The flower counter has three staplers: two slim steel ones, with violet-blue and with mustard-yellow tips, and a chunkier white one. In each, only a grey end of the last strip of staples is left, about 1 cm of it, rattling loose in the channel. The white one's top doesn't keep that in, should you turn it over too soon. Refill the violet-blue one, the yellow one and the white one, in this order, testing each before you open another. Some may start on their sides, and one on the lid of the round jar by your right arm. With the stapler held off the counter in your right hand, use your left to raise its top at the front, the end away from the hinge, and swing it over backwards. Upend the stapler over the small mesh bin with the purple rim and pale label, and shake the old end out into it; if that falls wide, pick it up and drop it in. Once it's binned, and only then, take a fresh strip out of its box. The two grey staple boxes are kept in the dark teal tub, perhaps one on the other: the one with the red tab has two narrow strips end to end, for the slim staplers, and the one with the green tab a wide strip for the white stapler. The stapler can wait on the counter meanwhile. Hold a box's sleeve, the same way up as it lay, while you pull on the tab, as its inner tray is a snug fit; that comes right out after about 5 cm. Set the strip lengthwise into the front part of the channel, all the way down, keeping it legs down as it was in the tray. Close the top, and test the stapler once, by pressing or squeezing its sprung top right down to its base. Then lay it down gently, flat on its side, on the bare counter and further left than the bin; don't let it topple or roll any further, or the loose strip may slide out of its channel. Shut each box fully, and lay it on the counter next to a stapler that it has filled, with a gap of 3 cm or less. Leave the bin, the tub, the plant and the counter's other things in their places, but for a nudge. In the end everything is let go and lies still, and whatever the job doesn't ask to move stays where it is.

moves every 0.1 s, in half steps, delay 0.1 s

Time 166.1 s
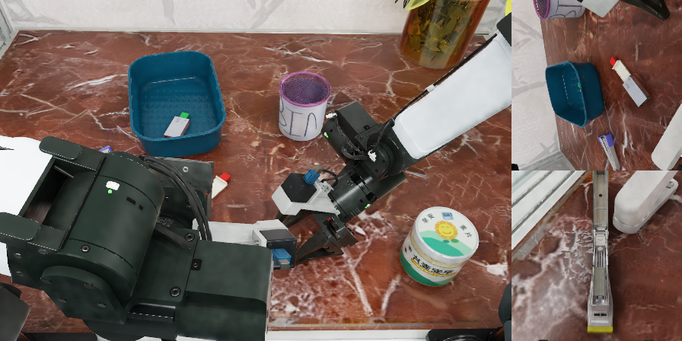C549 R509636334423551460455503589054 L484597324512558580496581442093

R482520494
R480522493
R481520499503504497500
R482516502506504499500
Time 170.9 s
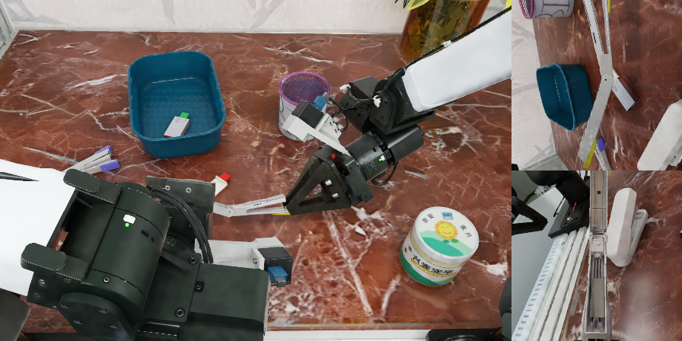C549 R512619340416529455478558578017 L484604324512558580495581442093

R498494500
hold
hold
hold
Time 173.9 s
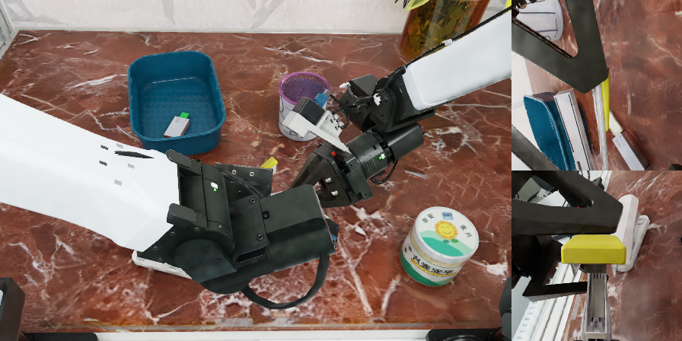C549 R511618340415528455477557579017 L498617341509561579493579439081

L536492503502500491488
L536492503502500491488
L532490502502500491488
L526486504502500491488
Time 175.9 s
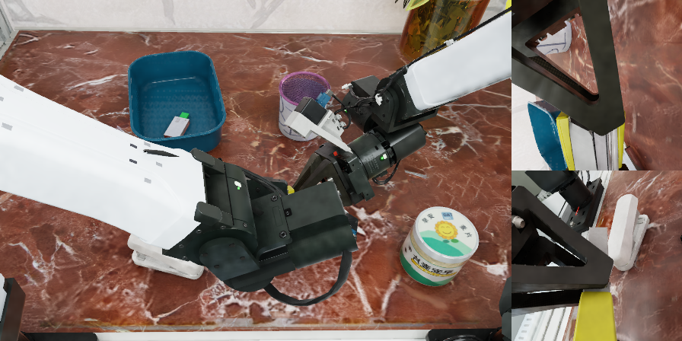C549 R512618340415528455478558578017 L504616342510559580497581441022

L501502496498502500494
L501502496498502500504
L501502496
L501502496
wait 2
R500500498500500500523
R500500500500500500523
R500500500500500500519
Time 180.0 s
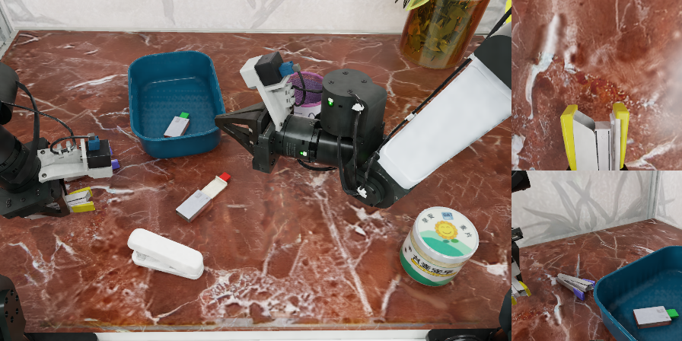C549 R484605370408508539539505592000 L430635347522597512532504405022

R509480535515524509500 L530534505501510479500
R511486528512518507500 L531530500503508481500
R508492523510514506500 L530522497499506482500
R507492521509512504500 L528514495499506482500
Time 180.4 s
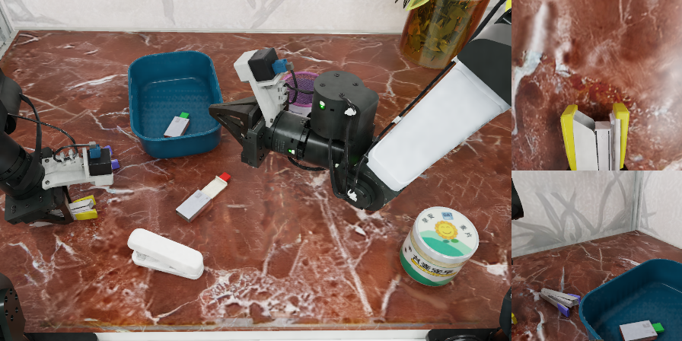C549 R485603372410504544544503590000 L431638349524596512530505405022

R506494517507510504500 L528508495498506482500
R505492511505508503500 L529506493498506482500
R502492508503504503500 L529508491496504483500
R501496504 L529508491496504483500
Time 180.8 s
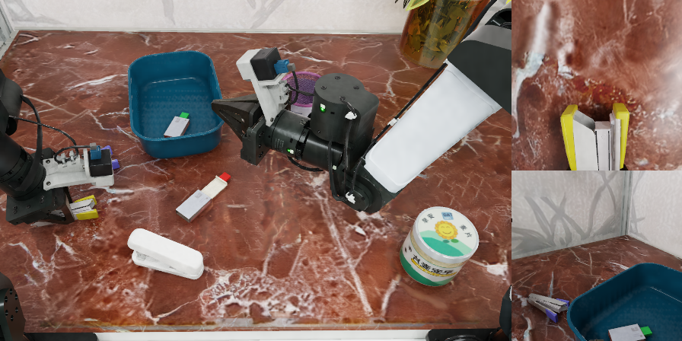C549 R486602375413501549549500587000 L431639349524596513529506405022

L526506489496504484514
R500504498 L521502493499504486500
R499506496 L516500496499502490496
R500506498 L509500496499502494489
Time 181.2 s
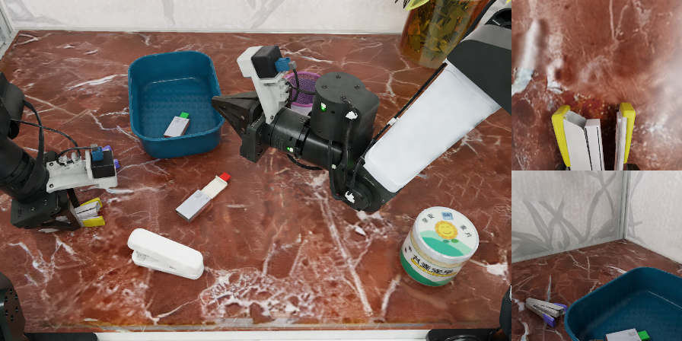C549 R485601375413500549549500587000 L433639349530595512528503404032

R500504498 L503502495498500499494
R500504498
R499504496
R500504498
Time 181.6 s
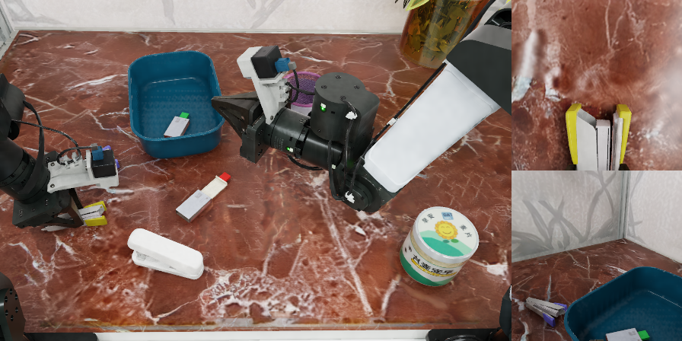C549 R485601375413501549549500587000 L434639349532594512528503404023

R500504498
hold
R500504498 L499502496498500500508
L500502498498500500508
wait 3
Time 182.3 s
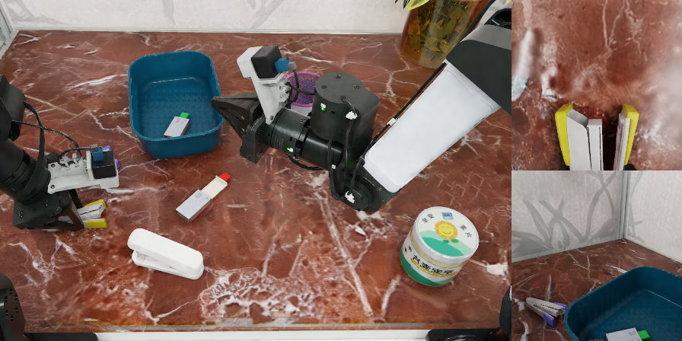C549 R485602375413501549549500587000 L434640348532594511528502404031

hold
L498498500500500502521
L498498500500500502521
L498498500500500502512
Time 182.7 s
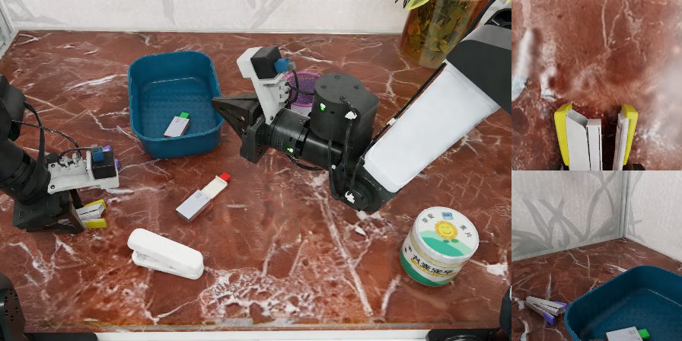C549 R485602375413501549549500587000 L434640348532594511528501404051

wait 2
L499498502
L494486501
L490474501
L487462499
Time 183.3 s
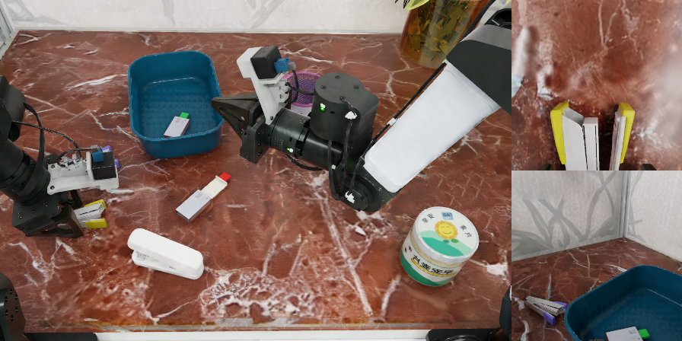C549 R485602375413501549549500587000 L434640347532594510528501404052

L484458504
L484462504
L488468501
L490472501
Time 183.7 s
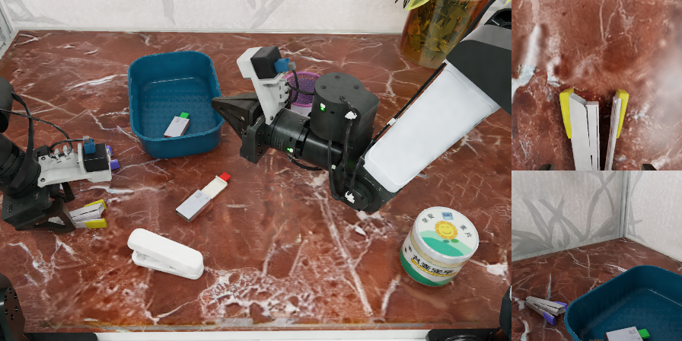C549 R485602375413501549549500587000 L433635347531594510528501404052

L490472502
L491472504
L491472504
L491478506
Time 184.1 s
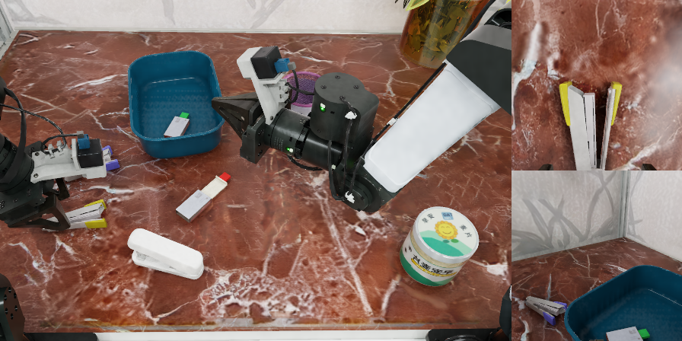C549 R485602375413501549549500587000 L432632346532594509528500404052

L493482506
L494486508
L494488510
L495488512506500500500
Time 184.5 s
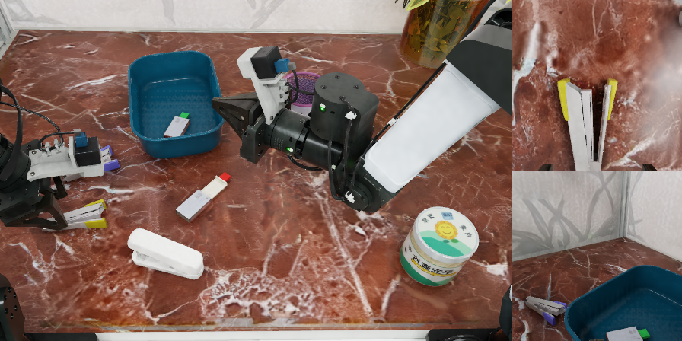C549 R485602375413501549549500587000 L432631346532594509528499404052

L495488512506500500500
L494490510
L498494507
hold
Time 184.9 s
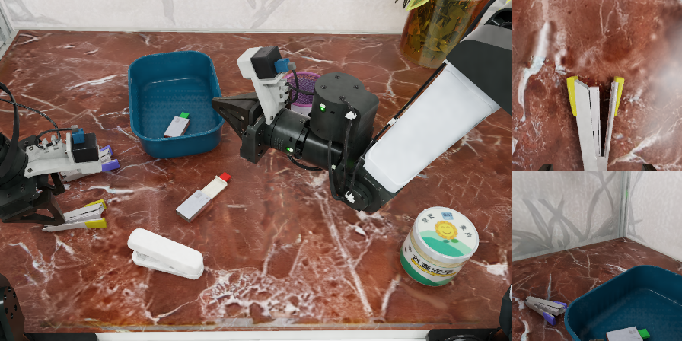C549 R485602375413501549549500587000 L431630347531594511528502404052

hold
hold
R521478501 L530496503500490498500
R543458499 L559494504500480498500
R557438498 L578494505500472498500
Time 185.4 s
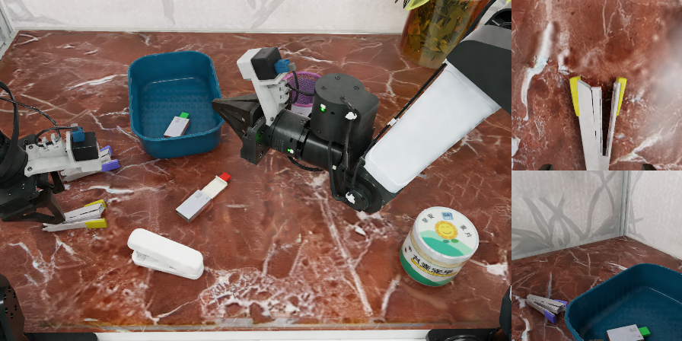C549 R486603374413503549549501587000 L432629347531594512529503404052

R541432500505500505500 L583498504496464499500
R518454498505498503500 L579502503493456498500
R500490494 L572504507494454500500
R499500494 L572502509496452499495
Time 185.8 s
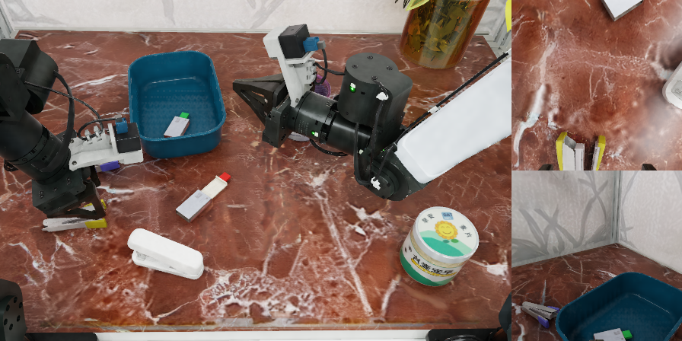C549 R493595375413501550550501587000 L449626347531594514537502407052

R499492496 L573502513496450501495
R499488496 L572500515498450500500
R500486498 L566500523500450500500
R501484498 L557500529502452500500
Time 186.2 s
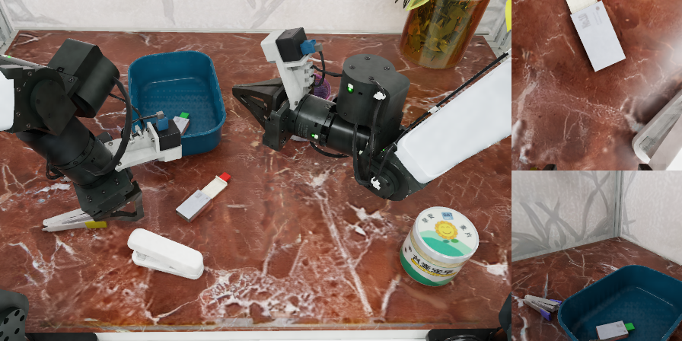C549 R493596375413503549549501587000 L461626345527595515551499414048

R500484498 L550500533504456499500
R500490500 L541500531504462499500
R500496500 L532500529506468499500
L526504529506470499500
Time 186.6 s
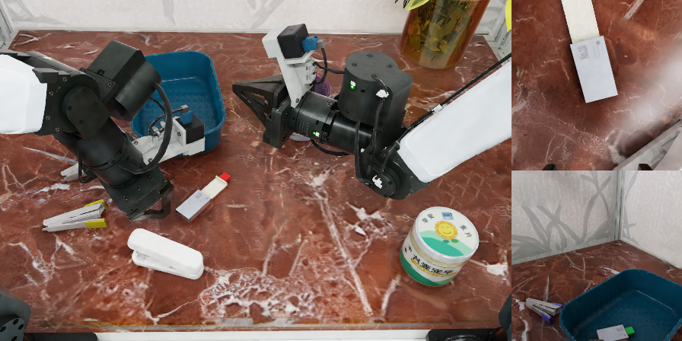C549 R493595375413502549549501587000 L467626347524595518562499422048

L523506525506472500500
L523508525506474500500
L523508525506476499500
L521508528508476498500
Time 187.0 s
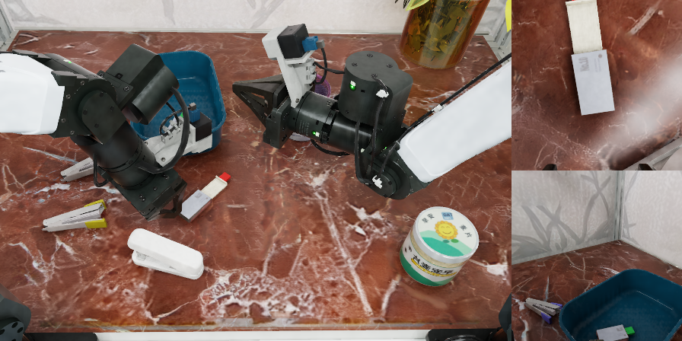C549 R493595375413502549549501587000 L470627347522596519570498428048

L521508528508476498500
L518504524508482498500
L514502523508486498500
L512498522508490500500
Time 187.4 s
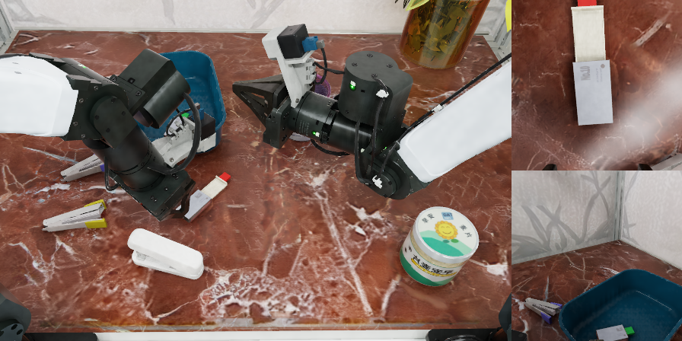C549 R493595375413502549549500587000 L472629348521596520575498434048

L509500520508492500500
L509500518508494500500
L508502516508494500500
L507502513506496500500
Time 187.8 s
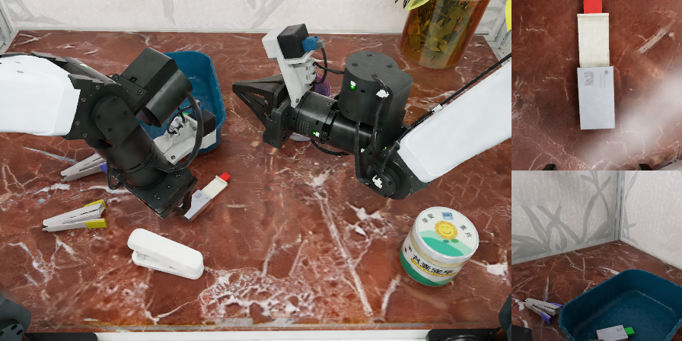C549 R493595375413502549549500587000 L473628349520595523577499436048

L504502509
L501500506
hold
hold
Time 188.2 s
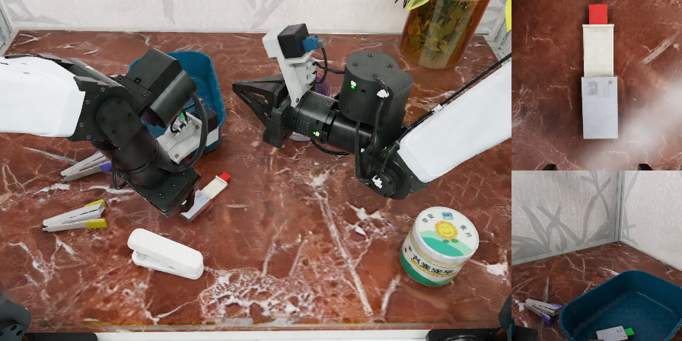C549 R493594375413501549549500587000 L473629351520595525578500437048

hold
hold
R500500500500500500508 L507520502
L514540505500498500500
L515556509
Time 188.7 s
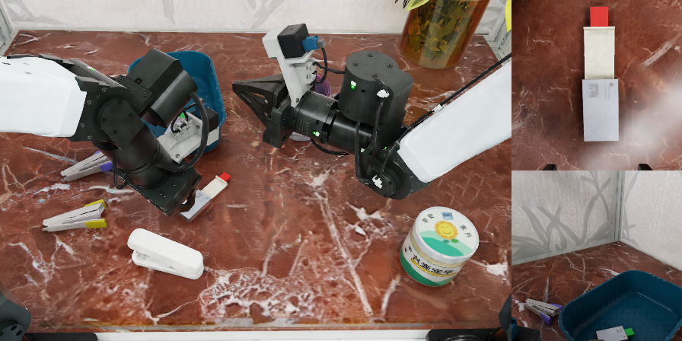C549 R493594375413501549549500587000 L474630351520595525578500437048

L513562509
L506552507
L504538507
L501522504
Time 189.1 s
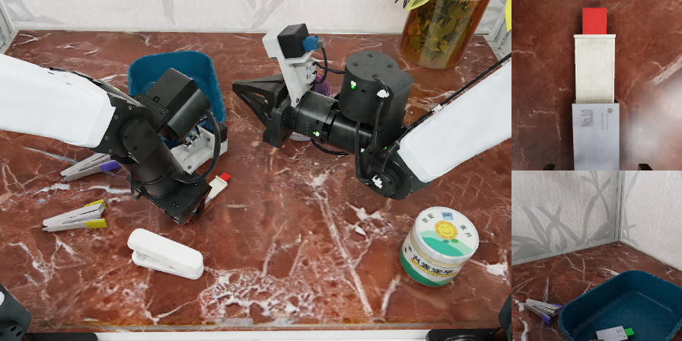C549 R493594375413501549549500587000 L476638353519595525578501437048

L498516499
L494514491
L491514488
L488516486
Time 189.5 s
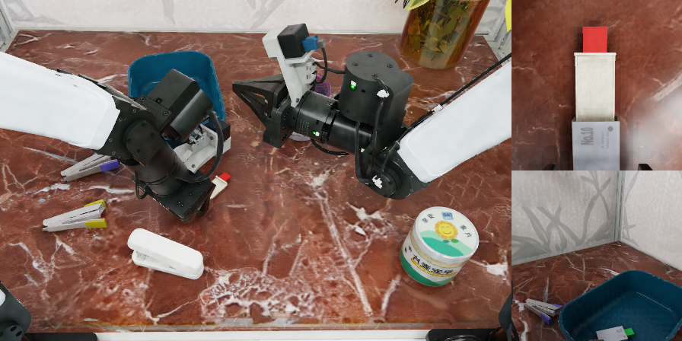C549 R493594375413501549549500587000 L477638355521594527578501438048

L488516486
L491514488
L494508493
L497504497498500500495
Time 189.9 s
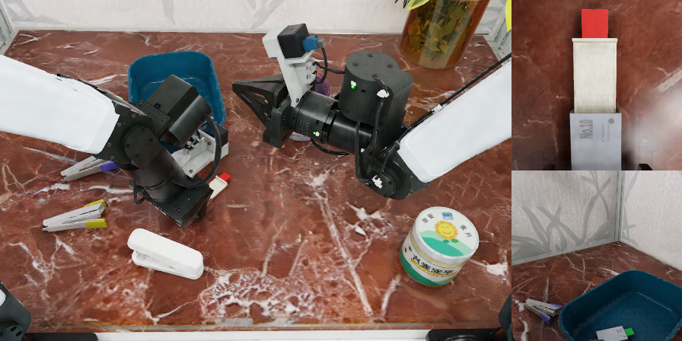C549 R493594375413501549549500587000 L476640353520595526578501438048

L500500498500500500495
L500500500500500500495
L500500500500500500495
L500500500500500500495
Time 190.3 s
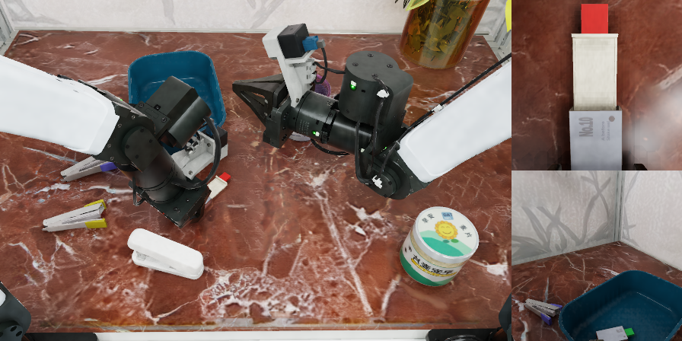C549 R493594375413501549549500587000 L476640353520595525578501438040

L500500500500500500495
L500500500500500500495
L500500500500500500495
L500500500500500500495
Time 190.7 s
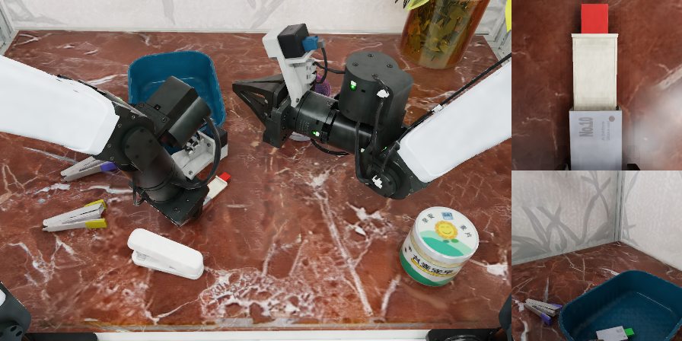C549 R493594375413501549549500587000 L476640353520595525578501438033

L500500500500500500495
L500500500500500500495
L500500500500500500495
L500500500500500500495
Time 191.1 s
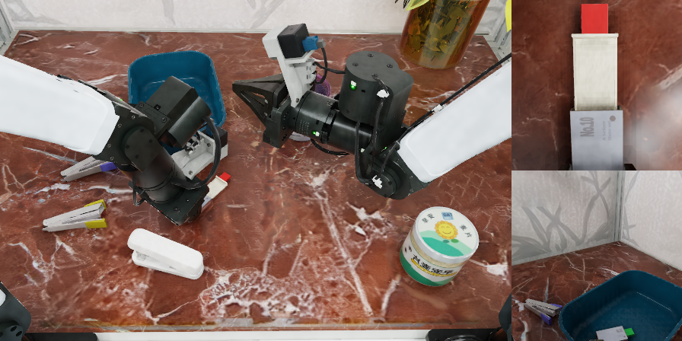C549 R493594375413501549549500587000 L476640353520595525578501438030

L500476500500500500508
L500452500
L495424497
L496398499
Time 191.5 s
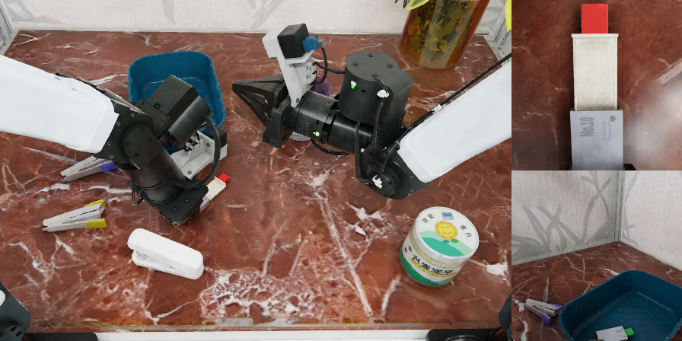C549 R493594375413501549549500587000 L476638352519595524578501438030

L493394498
L485398489
L476408479
L473412476495502503500
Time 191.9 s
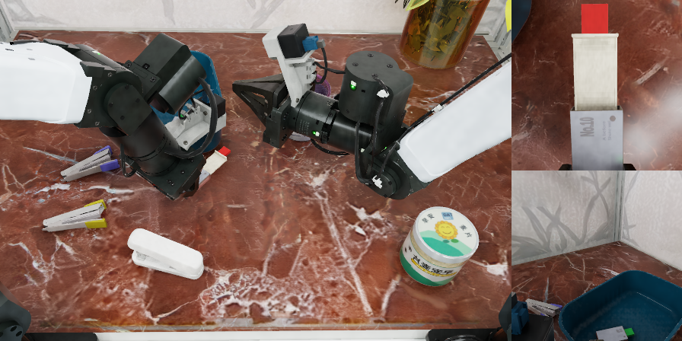C549 R493594375413501549549500587000 L476623353521594527578501438030

L477432481
R488512501 L478442485
R478522501 L480450485
R471530501 L483448488
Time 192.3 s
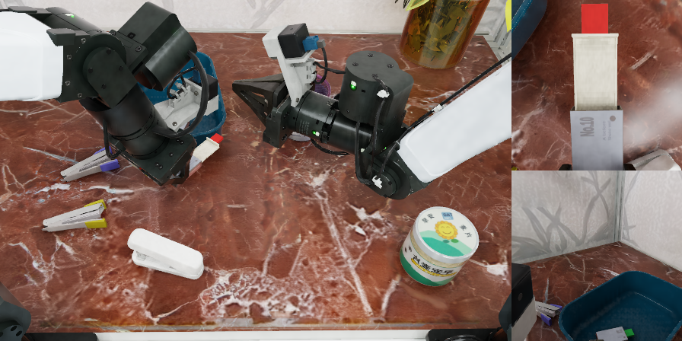C549 R493594375413501549549500587000 L474615351519595525578501438030

R469532502 L487444491
R475516506 L488450495
R480506509503504503500 L490456494
R480504511503504503500 L490460494
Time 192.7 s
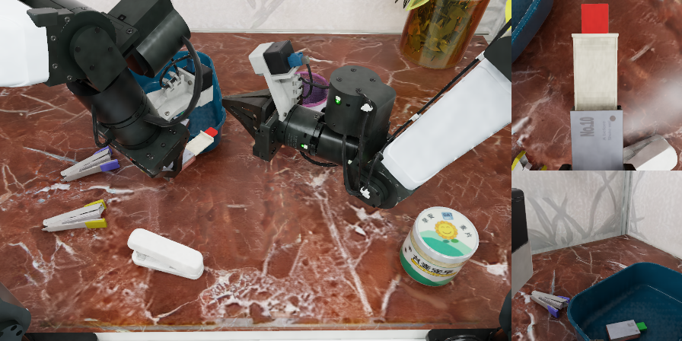C549 R489600373412503547547501588000 L472610350518595524578501438030

R482510511 L493458496
R482512511 L493456498
R484512510 L494458500
R488508509 L496466499
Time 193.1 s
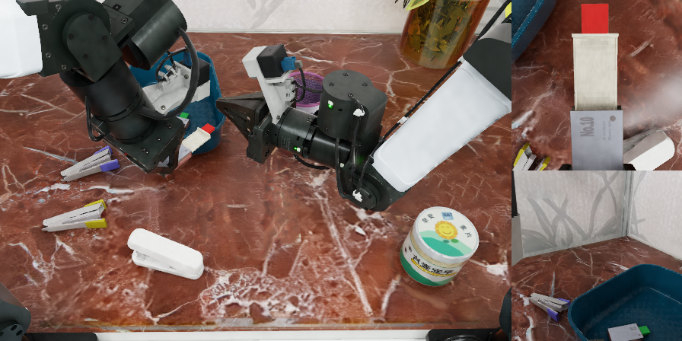C549 R487601374412502547547500588000 L471607349518596524578501438030

R490504509 L496472499
R492502508 L498474499
R492502508 L498474500505502495500
R494504508 L499474502505502495500
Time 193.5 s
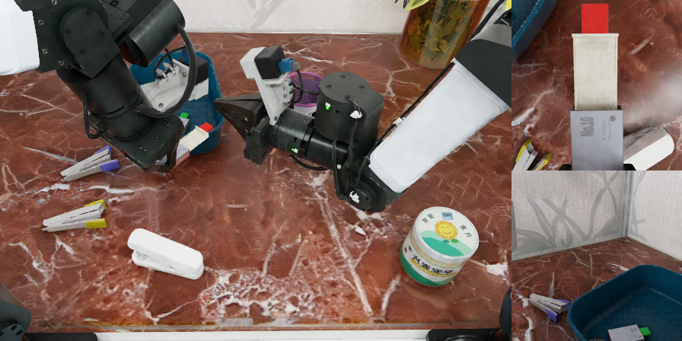C549 R486601374412501547547500588000 L471606349517596524578501438030

R494504508 L500476502503502495500
R495504505 L502486501
R497504505 L501496498
L499502496
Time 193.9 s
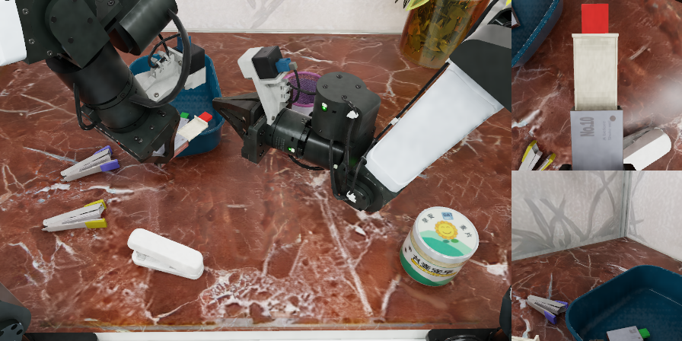C549 R486602375412501548548500588000 L471603349520595525578501437030

hold
hold
hold
hold
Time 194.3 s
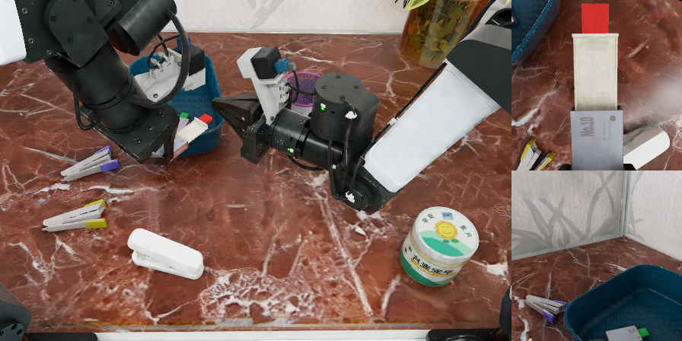C549 R486602375413502549549500587000 L470603349520595525578500437030

L511504510
L519506518
L525506527
L531504533
L532502535
L529500532
